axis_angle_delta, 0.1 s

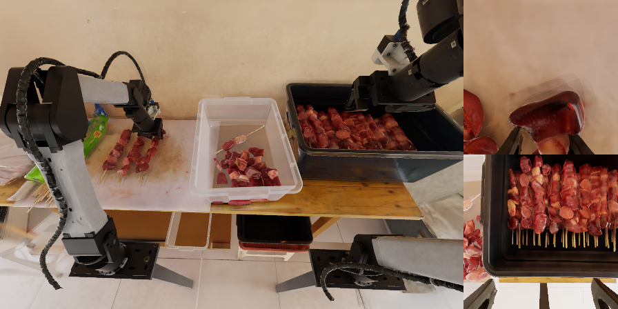R 276 -302 303, 48 0 -88, 0 -100 0, 91. L 441 331 25, 23 0 -97, -1 -100 0, 42. Camera -75 -7 562, 62 3 -78, 4 -100 -1

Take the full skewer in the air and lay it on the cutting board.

right gripper: 9.2
left position: 0.1 0.0 0.2; rotation: 0.39 -0.92 0.05 0.4; gripper: 0.0
